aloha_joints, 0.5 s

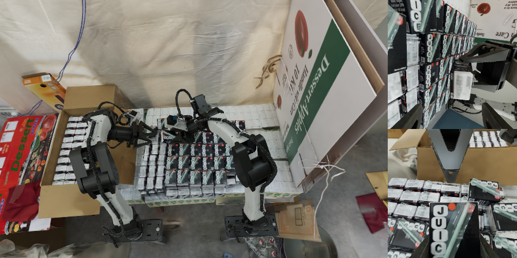R joints 25 113 85 -36 -52 -57, 348 75 144, -9 82 -56, 100 9 -3, 48. L joints 14 109 81 -77 61 14, 338 162 164, 8 -88 -47, 10 -47 88, 68. Camera -81 3 967, 49 -2 -87, -4 -100 0
[0.239, 1.908, 1.422, -1.346, 1.059, 0.243, 0.72, 0.432, 1.976, 1.479, -0.632, -0.901, -0.996, 0.51]

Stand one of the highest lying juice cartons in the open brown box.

[0.235, 1.871, 1.421, -1.348, 1.118, 0.233, 0.72, 0.434, 1.964, 1.493, -0.628, -0.960, -1.001, 0.43]
